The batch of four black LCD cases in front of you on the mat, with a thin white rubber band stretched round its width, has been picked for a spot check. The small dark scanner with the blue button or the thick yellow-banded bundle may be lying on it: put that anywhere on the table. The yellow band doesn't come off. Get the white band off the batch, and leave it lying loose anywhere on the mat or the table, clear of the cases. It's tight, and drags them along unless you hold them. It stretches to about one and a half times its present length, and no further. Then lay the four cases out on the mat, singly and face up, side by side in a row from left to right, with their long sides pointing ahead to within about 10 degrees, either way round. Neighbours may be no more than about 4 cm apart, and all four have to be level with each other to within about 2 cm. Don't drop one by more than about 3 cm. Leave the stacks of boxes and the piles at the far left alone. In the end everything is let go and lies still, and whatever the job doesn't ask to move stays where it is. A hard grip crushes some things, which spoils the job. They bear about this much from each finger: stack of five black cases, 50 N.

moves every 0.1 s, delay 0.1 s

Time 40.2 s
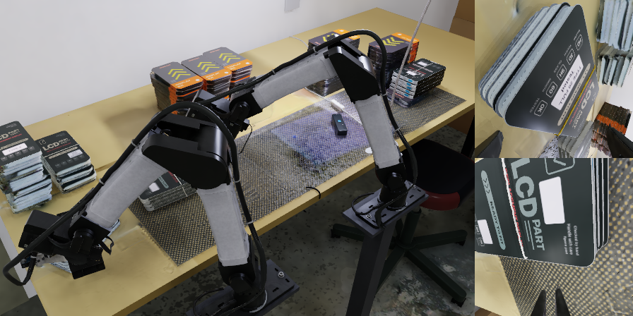C537 R473686471453588498585546527003 L415689422468565569472424558092

R503492495491540504500 L505516489495497496500
R504492501496525503500 L505516489495497495500
R504492504499513503500 L505515491496497495500
R504492503501507503500 L505512495497498496500
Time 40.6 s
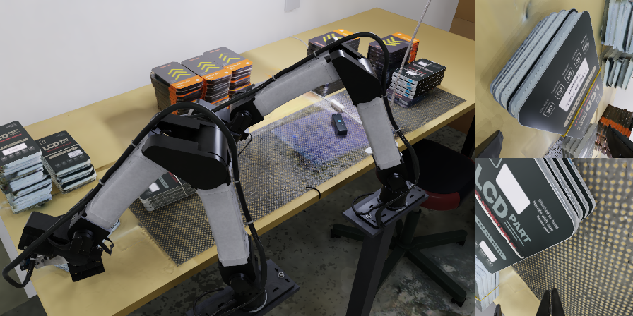C537 R474686468454588507588547488000 L415690421468567567471426560092

R504492502502504502500 L505510497499499497500
R505492501503502502500 L505509499500500497500
R504493500503501502500 L506509500500500497500
R502494499 L505508501
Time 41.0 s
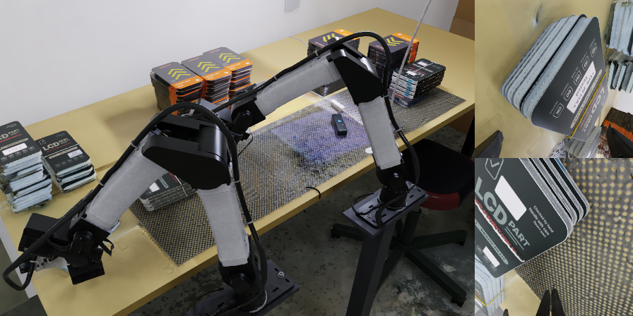C537 R474685469453588509586548484000 L415691419467569565470427562092

R501497500 L504506501
L502503501
hold
hold
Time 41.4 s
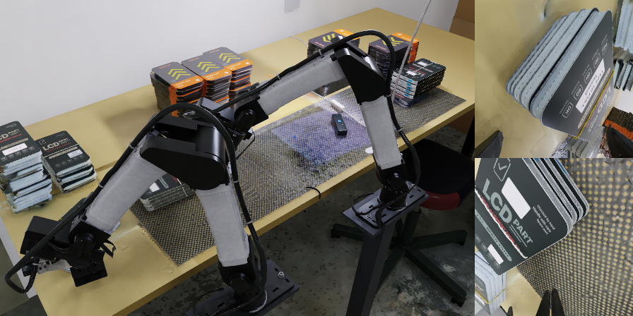C537 R475684469452587511586549485000 L416692419469569565468428562092

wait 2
L501485499495504498500
L503469497490508496500
L495450503481521503494
L488438511476534513494
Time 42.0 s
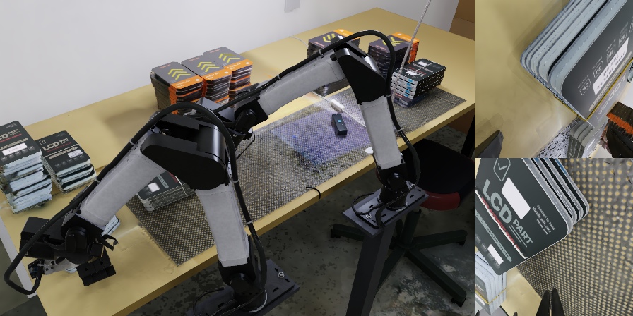C537 R475684469452587511586549485000 L422690419482576562460437566091

L491453527475548521484
L496475535476555524487
L503493539476559523482
L505496540477561522487
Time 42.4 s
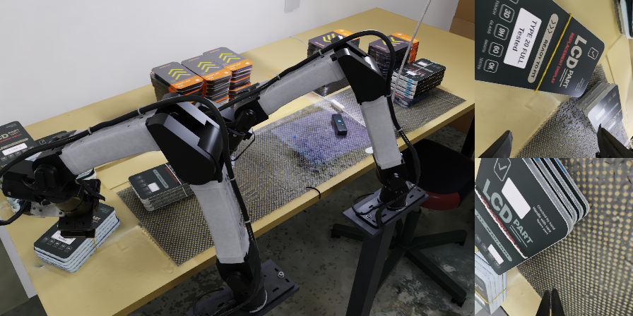C537 R475684469452587511586549485000 L423676428499588548505452588071

L503492540478562523481
L501491541479562523487
L502493543482563522482
L502495544484563521487
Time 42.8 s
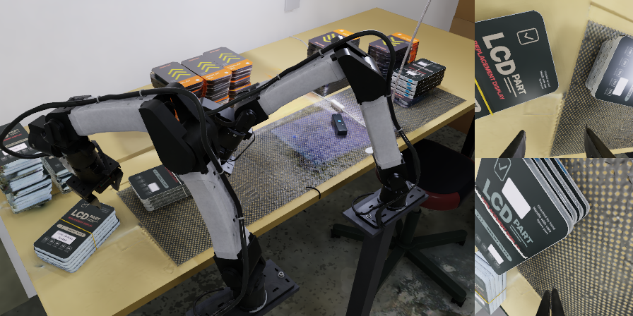C537 R475684469452587511586549485000 L427676443508596525566476571047

L504500548488564518483
L506503552492565515488
L508508556498566511484
L510511559502567507489
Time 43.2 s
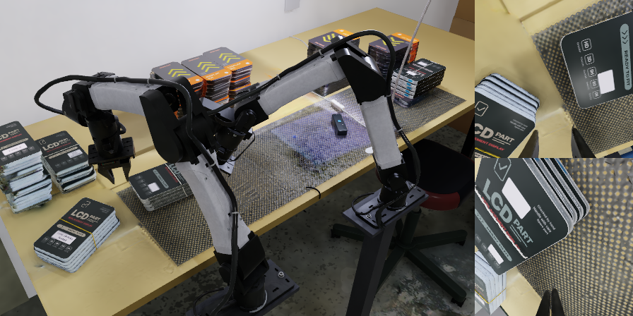C537 R475684469452587511586549485000 L430678460506599509599493515024

L512512562504568504487
L513512565506569503492
L513510559507562502489
L513508552508554500493
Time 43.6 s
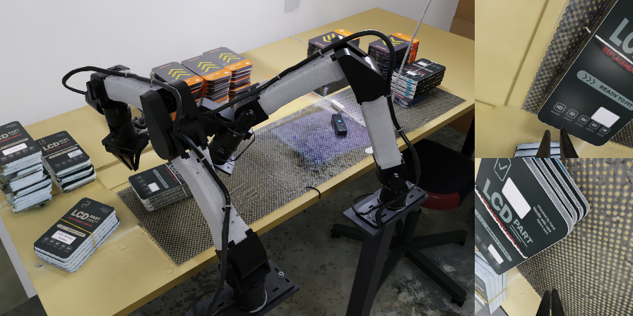C537 R475684469452587511586549485000 L433685480509599505586494450004

L509501534507536500500
L505497521507521500500
L503493510505510500500
L502492509505505500500
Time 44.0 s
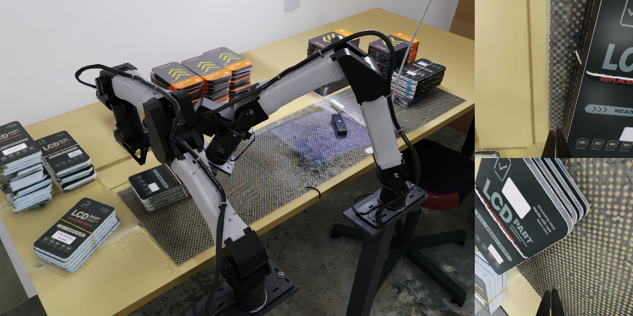C537 R475684469452587511586549485000 L435688488512599504563496423000

L503493508504503500500
L503493507504502499500
L503494506503501499500
L503495505
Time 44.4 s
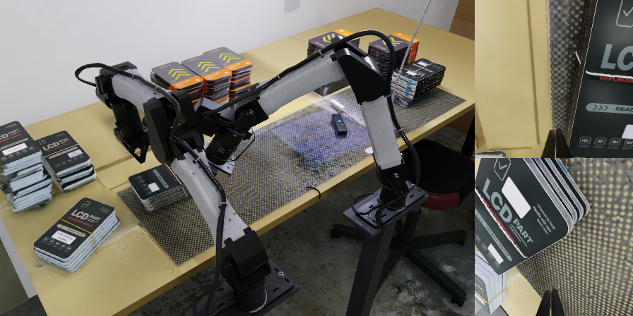C537 R475684469452587511586549485000 L435687489512599506561498421000

L502498503
L502500502
hold
L500503500
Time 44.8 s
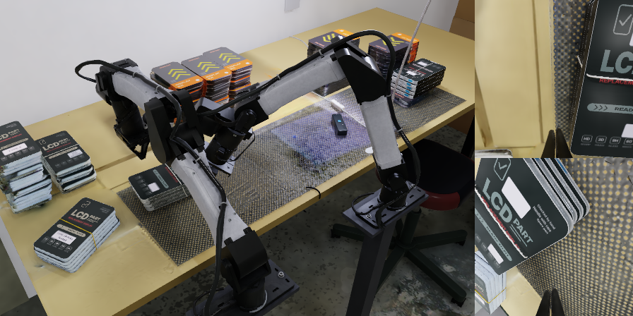C537 R475684469452587511586549485000 L436685491512599508560499420000

L500503499
hold
hold
hold
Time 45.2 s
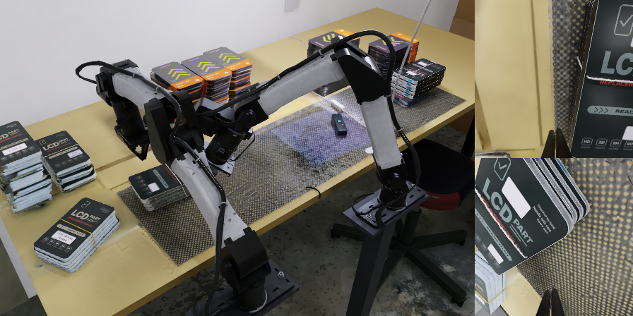C537 R475684469452587511586549485000 L436686491513599508560498420000

R500512505 L501514498495499502500
R501525510 L502527496489499504500
R503537514500501498500 L503540493485499504500
R505544517500501496500 L502548491482499505500
R504543515500501495500 L498539491487499505500
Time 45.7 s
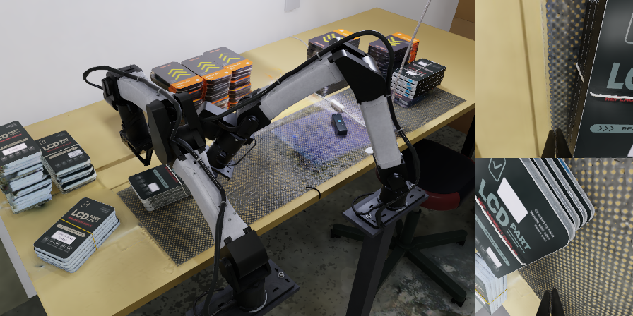C537 R473688470448584510583554485000 L438693491512599499559492420000

R506543510499501493500 L494528492492498505500
R505532505499501494500 L494513493496498504500
R504523504499501495500 L495507492496498503500
R504519505500501496500 L496503493497499502500
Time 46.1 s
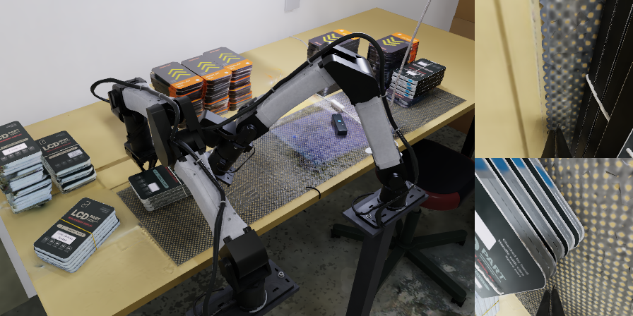C537 R474695472449585510584552485000 L438701490510599493560488421000

R503518505500501496500 L496502494497499502500
R504519505500501495500 L496502494497499502500
R504518505500501495500 L496502495498499503500
R503515504500501496500 L496502495
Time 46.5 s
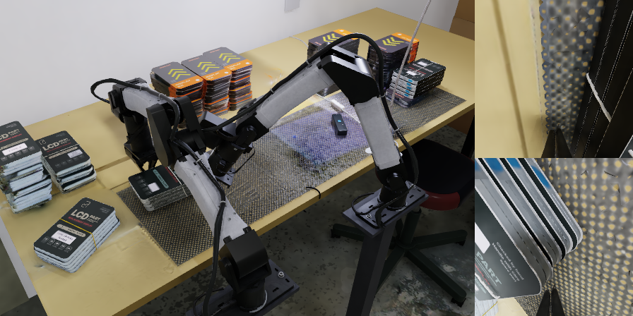C537 R474696472450586510585551485000 L438702490509599492560488421000

R502507503 L498501495
R500502501 L499497497
L499497498
L499498498
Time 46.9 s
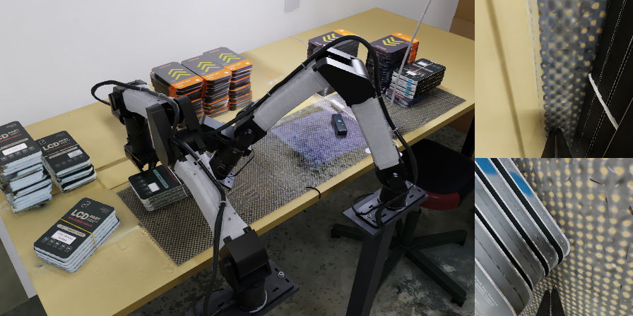C537 R475699473452587511586549484000 L438703490509599491561488421000

L499498498
R499498501 L499498498
R498498501 L500498499
R498498501
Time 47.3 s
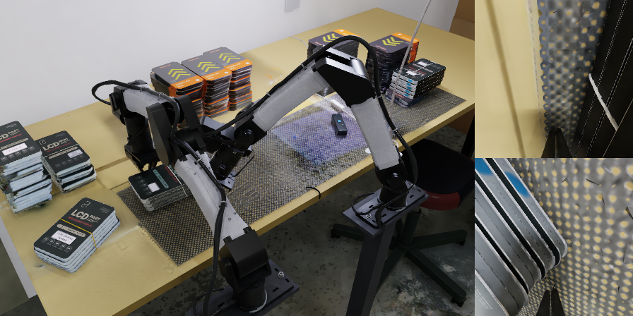C537 R475700473453587511586548484000 L438703489508599491561488421000

R498498501
R498498501
R498498501
R498498500
R498498500
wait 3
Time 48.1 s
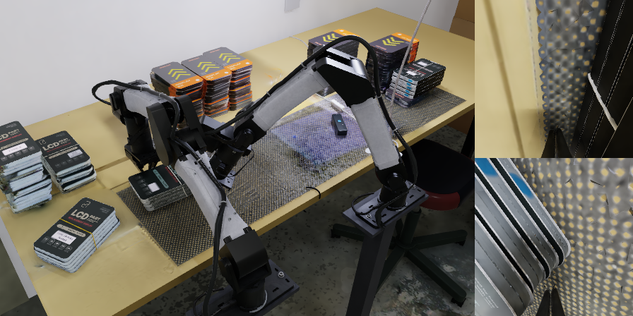C537 R475699473452587511586549484000 L438703489508599491561488421000

hold
R498500504 L503498495
R496500508 L507498489
R498500508500498500500 L507498486500496499500
R502500506500496499500 L506499485499492498500
R505500501500493499500 L504500485499487497500
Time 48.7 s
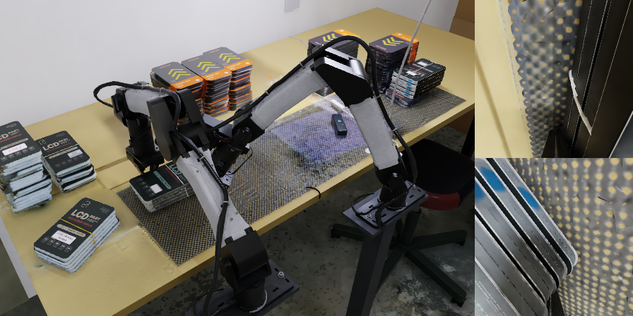C537 R474699476452587511586549484000 L439702485506599490561488422000

R506499500501492499500 L504500483499483496500
R510498501501490499500 L506500478498479495500
R513498502502489498500 L508500476499475494500
R517497504502486498500 L513500472499470492500
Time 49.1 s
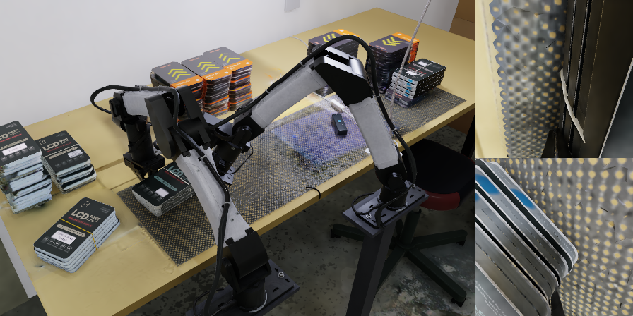C537 R475700476453588509588547491000 L440702479508599487573485433000

R519495504503484498500 L518500471499465491500
R519492506503481498500 L523499470500460490500
R517490507503479499500 L527498471501457490500
R512490509504477499500 L532497473502453491500
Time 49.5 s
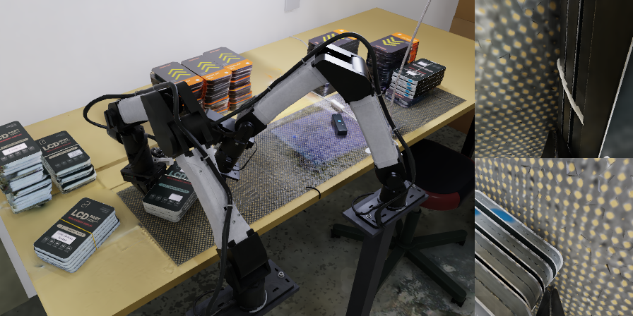C537 R479701480456590506590543505000 L444702467516598489590481462000

R510491511504476500500 L535497477503451493500
R502490510505475500500 L536496483504451494500
R494488510505475502500 L536495486504451494500
R485488508505476503500 L533496491504453494500
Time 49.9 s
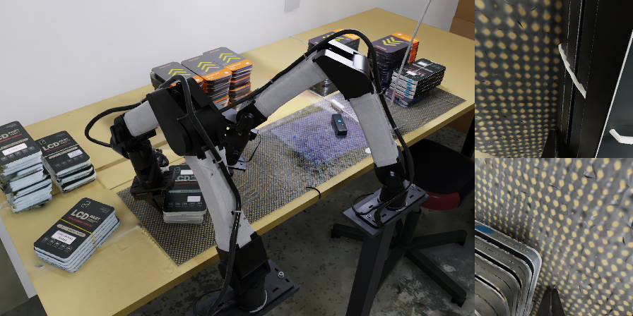C537 R481700486459591501588539525000 L454702456519598497598481505000

R484495506504477502500 L530497494504455494500
R486502502503480500500 L526498498504460494500
R485502500502482500500 L524499500504464493500
R485500498502485501500 L520499503504469494500
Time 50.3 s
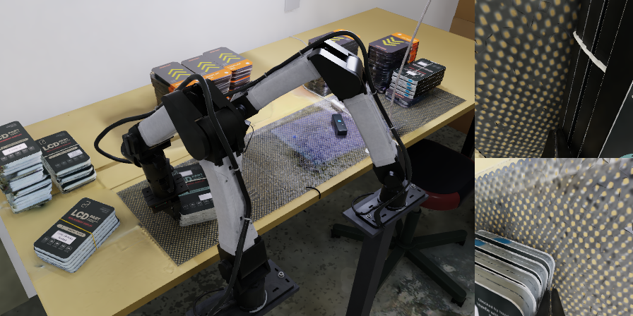C537 R476698489459591499581537545000 L462701450517598507588482545000

R486501497501487502500 L517499505504474495500
R488501495500489502500 L514498507504479496500
R489501494500490502500 L512498507504482496500
R491500493499493502500 L509499508504488496500
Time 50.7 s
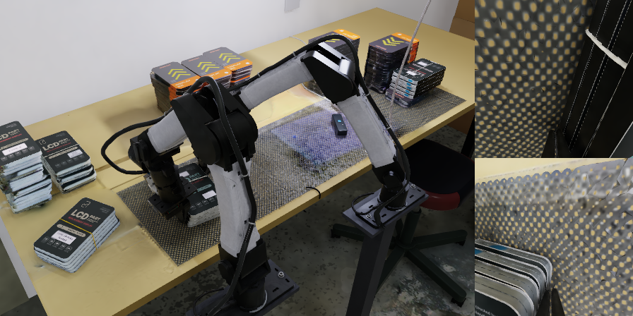C537 R473699490460591498576535555000 L466701448515598511573481566000

R494499492498495502500 L507499509504493496500
R495498493497496502500 L505499510504497496500
R496498493497497502500 L505498511504499497500
R496497492497497502500 L505498511504500497500
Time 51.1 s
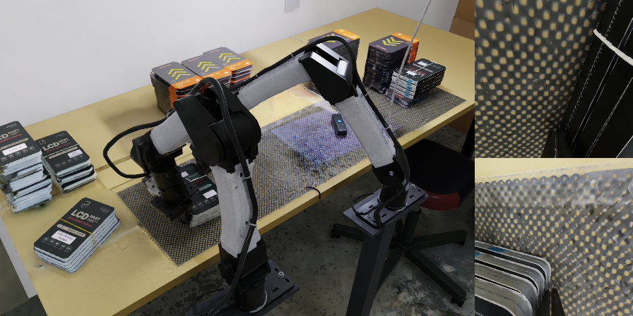C537 R472699490460591498574534558000 L467701448515598512567481572000

R496497492497498502500 L504498510504500497500
R496498494497498502500 L504498509504501497500
R497498496 L502499507503501498500
R497498496 L501499505
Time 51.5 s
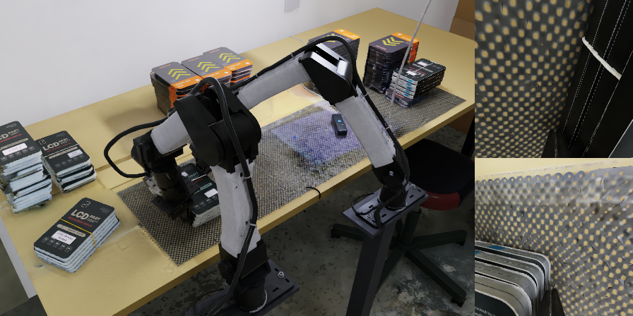C537 R471699490459591496573536558000 L468701449516598515566478571000

R498499497 L500500503
R498499498 L499500502
R498499498 L498500502
R499499498 L498500502
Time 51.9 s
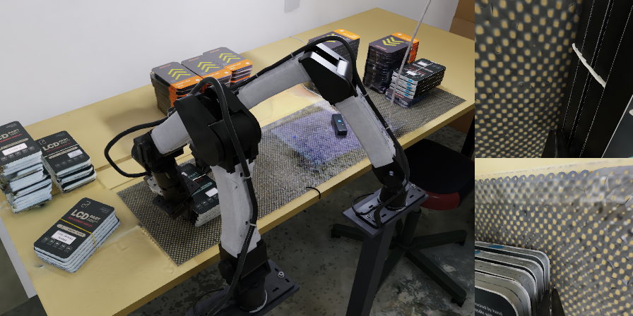C537 R471699489459591495573537558000 L469701450517597516566477571000

R499499498 L498500502
L498500501
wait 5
R510495507 L495495496
R521491515 L491490493
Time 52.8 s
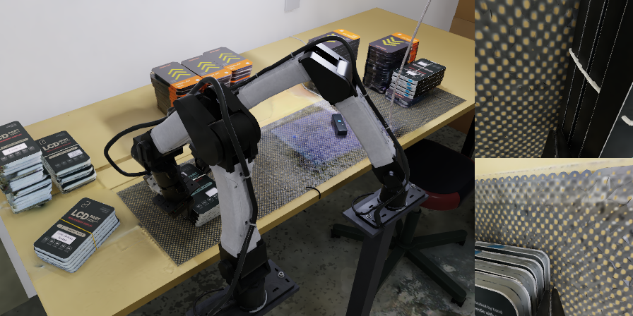C537 R471699489458591494573537558000 L469701451517597516567476571000

R528488518504490507514 L488484491500499502500
R533484519509480515507 L486481489500498504500
R530484515515470522500 L489472492500496508500
R527488507518463525500 L491462497501495512500
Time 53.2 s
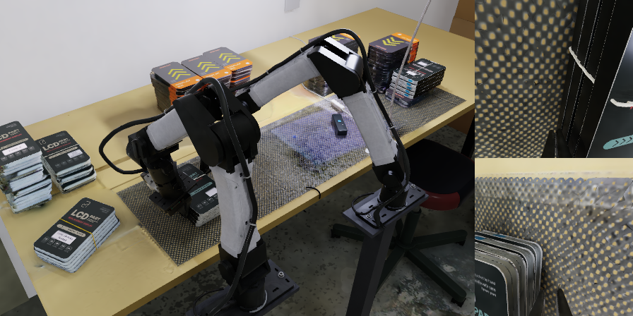C537 R475696492447584490559545567006 L467697450519597516567475570000

R525494498519459525507 L496462503501492517500
R524498494520457525507 L501468506500490519500
R522497493520456527508 L510479508498487521522
R520495492520456529500 L513488509498484523522
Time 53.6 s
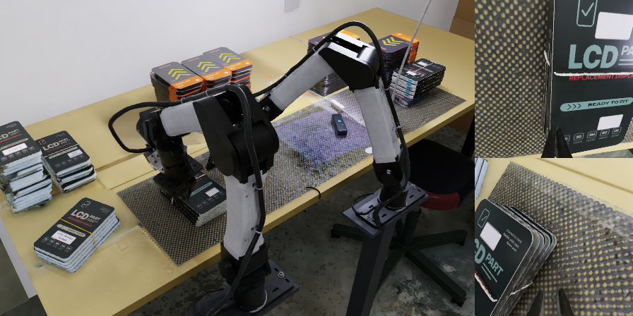C537 R478693492429566478512543589012 L470686454506597522568480570004

R520495490520455530506 L512495505497483521536
R520499488519455530500 L509501497496482519523
R520506488517459527505 L502503495496482518533
R517505490516463526500 L501503495497483517523
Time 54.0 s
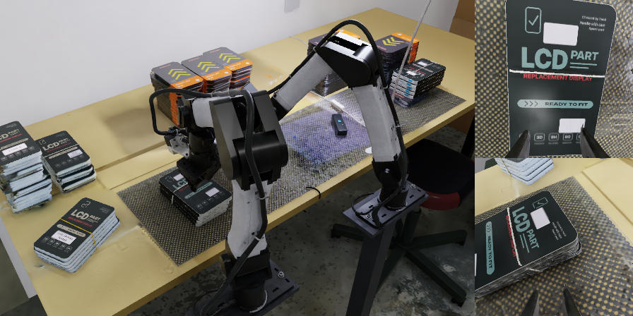C537 R482689490425548454460523589019 L478684462488597523566491574049

R510498496512475521500 L494502492498486514511
R506495501509486515500 L489502488498489511500
R505499503505494507500 L486503485497491508500
R506504504502499501500 L488503486497493507500
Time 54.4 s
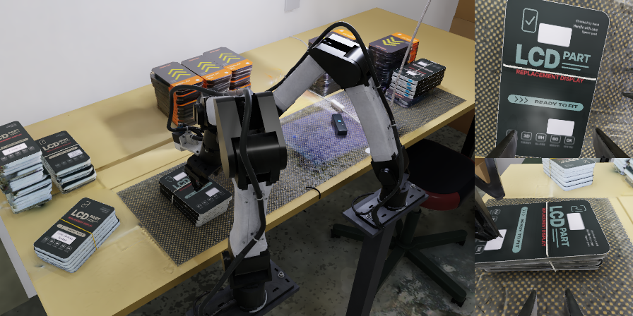C537 R484688486431538439435503576021 L480683464479595522561496579066

R506506506 L490503486497494506500
R506507506500502497500 L490503487497495506500
R505507505500502497500 L492501490498496505500
R503506503 L494499493499498504500
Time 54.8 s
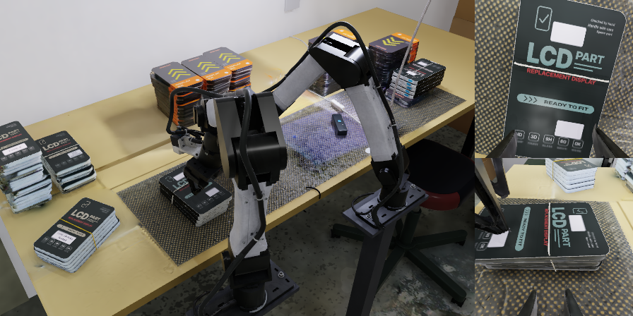C537 R485688487431538438434501575021 L479684462475595519558499581066

R502505501 L496498496
R502504501 L498499498
R502504501
R502503500
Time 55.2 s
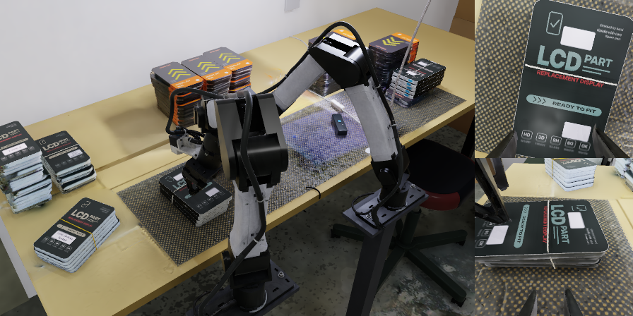C537 R485689488431538439434501575021 L477684461472594518557501582066

R502503500
R502502499
R502502499
R502502499
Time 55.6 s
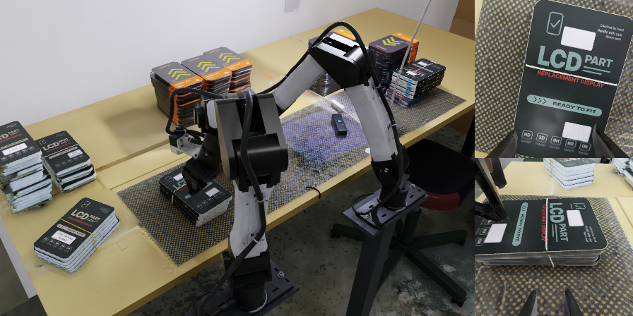C537 R485689488431539439435501576021 L477684461472594518557501582066

R502502499
R501501499
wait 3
R493504494493498507500 L502508502500497499500
R487507489487496515500 L504516505500494499500
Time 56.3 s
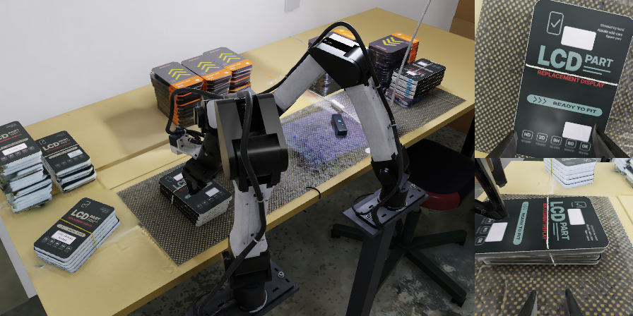C537 R485689488430538440435500576021 L477684460472594518557501582066

R486509481481494515500 L503521505500494499500
R490508474476493509500 L502524504499496500500
R491502472479493501500 L500522501498497500500
R491501471481494494500 L500521500
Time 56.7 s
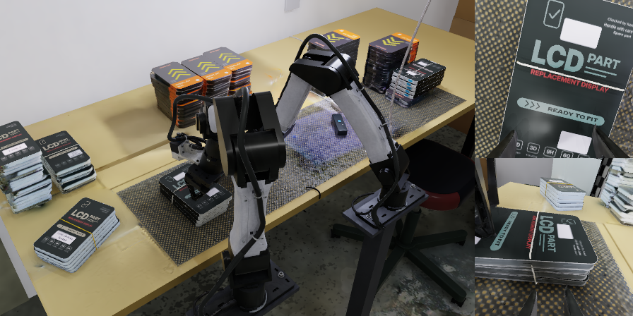C537 R479692487425515436434488575021 L478689462472594518553500585066

R489498476487496495500 L498515499
R487497480491498497500 L497514495
R490499486493498497500 L496514492497500500500
R492498488496498497500 L496513491497500500500
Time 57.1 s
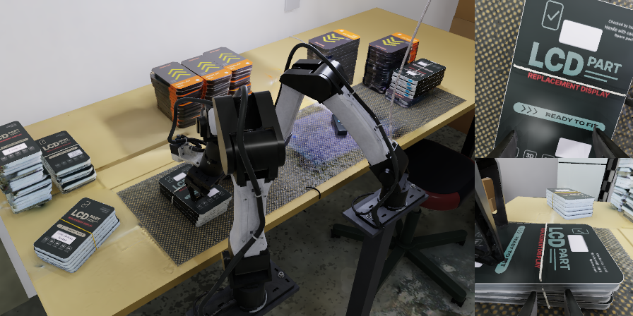C537 R477693482427509433432499574021 L478690462471594519552499585066

R492498489498498498478 L497513491496500499500
R492497489499498500478 L497513492495500499500
R492496490500498501495 L497514492495500499500
R492496491 L498514492495500499500
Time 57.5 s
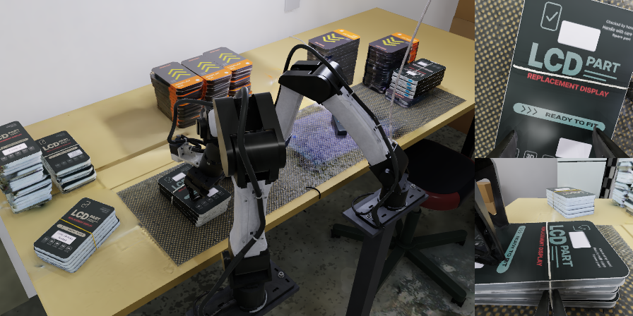C537 R477693481427509432432503574002 L477690462470593521552498585066

R493495491 L498514492495500499500
R494495492 L498514492495500498500
R496495492501498502499 L499513492495500498500
R498496493500497502499 L501513493495501498500
